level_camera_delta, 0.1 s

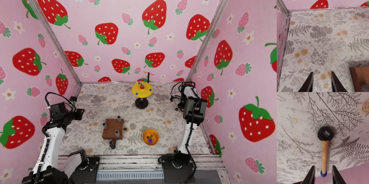R 373 845 509, 16 98 -13, 61 0 80, 31. L -407 694 410, 6 66 74, 100 0 -8, 31. Camera 898, -1 77 64, 100 1 0

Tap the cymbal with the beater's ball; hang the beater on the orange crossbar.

R504517503502501499499 L500500500500500500501
